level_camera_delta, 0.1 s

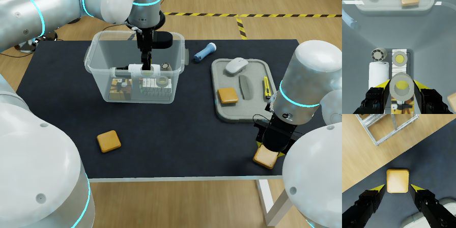R 317 747 493, 0 100 0, -85 0 53, 54. L -80 677 786, 2 100 -4, -2 -4 -100, 48. Camera 795, 1 76 65, 100 -1 0

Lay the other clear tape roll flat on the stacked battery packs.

R500500500500500500499 L501534505499501502456
